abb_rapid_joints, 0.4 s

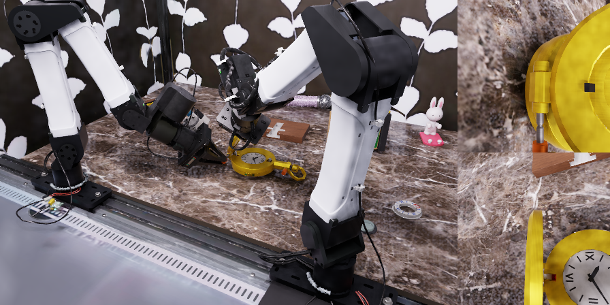R joints 58 84 44 0 20 51, 256 -2 122, 67 42 -61, 14 -88 -45, 10. L joints -51 85 21 28 -8 -70, 234 45 42, 59 -53 -61, 12 -69 72, 9. Camera -500 -400 527, 76 44 -48, 49 -87 -1
T_ROB_R: MoveAbsJ [57.9,83.7,43.5,0.0,19.9,50.7], vmax, fine, tool0;
T_ROB_R: g_MoveTo 10.5;
T_ROB_L: MoveAbsJ [-51.2,84.8,20.6,27.9,-8.0,-70.0], vmax, fine, tool0;
T_ROB_L: g_MoveTo 9.1;

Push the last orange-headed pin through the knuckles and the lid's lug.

T_ROB_R: MoveAbsJ [58.3,83.7,43.3,0.2,19.9,50.8], vmax, fine, tool0;
T_ROB_R: g_MoveTo 0.0;
T_ROB_L: MoveAbsJ [-51.3,85.0,20.8,28.0,-7.7,-69.7], vmax, fine, tool0;
T_ROB_L: g_MoveTo 22.3;
